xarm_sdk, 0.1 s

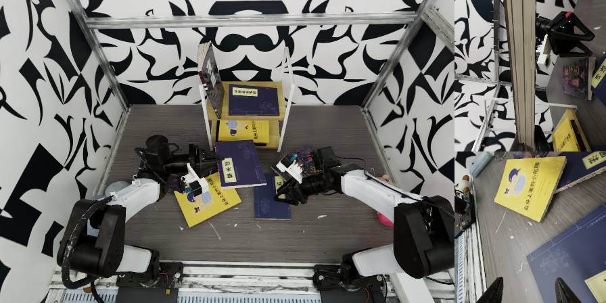R 233 -103 110, 0 81 -59, 75 -39 -54, 47. L 284 89 236, 12 -99 -4, -18 2 -98, 6. Camera -122 45 873, 57 3 -82, 2 -100 -2
right.set_servo_cartesian([233.2, -103.3, 110.2, -137.7, -37.2, 33.8])
right.set_gripper_position(441)
left.set_servo_cartesian([283.8, 88.9, 236.1, -92.5, -10.3, -172.9])
left.set_gripper_position(60)

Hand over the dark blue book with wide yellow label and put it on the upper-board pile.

right.set_servo_cartesian([239.0, -99.9, 112.8, -138.8, -42.5, 36.1])
right.set_gripper_position(450)
left.set_servo_cartesian([288.8, 96.6, 252.4, -89.7, 0.3, -172.8])
left.set_gripper_position(0)
